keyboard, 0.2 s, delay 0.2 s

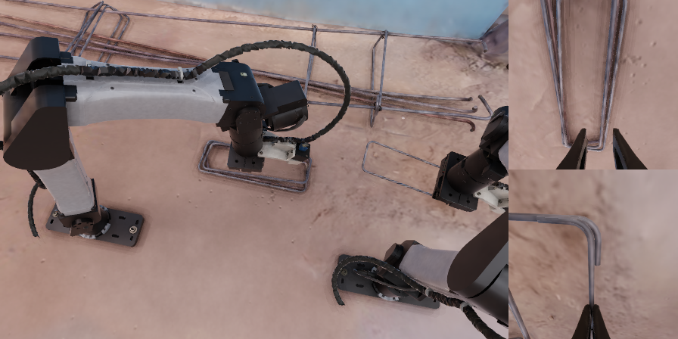R 382 640 215, 1 100 1, -40 1 -92, 4. L -5 622 284, 6 100 4, -13 5 -99, 27. Camera 713, 0 92 39, 100 0 0

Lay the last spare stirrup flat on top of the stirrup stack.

R> a39 r7 w17 q16 x4 L> a53 r9 w14 q9 l1
